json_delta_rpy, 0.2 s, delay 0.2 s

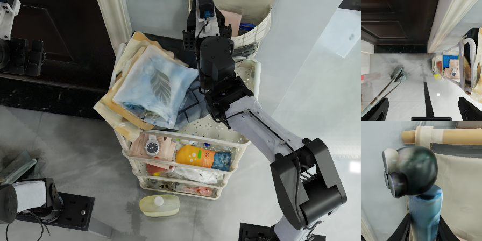R 460 -13 499, 96 27 -5, 27 -96 5, 34. L 268 336 530, 46 1 -89, 1 -100 -1, 94. Camera -78 -53 1299, 32 5 -95, 16 -99 0

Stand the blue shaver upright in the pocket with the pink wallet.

{"right": {"position": {"x": -0.1, "y": 0.8, "z": -0.2}, "grip": 0.52}}
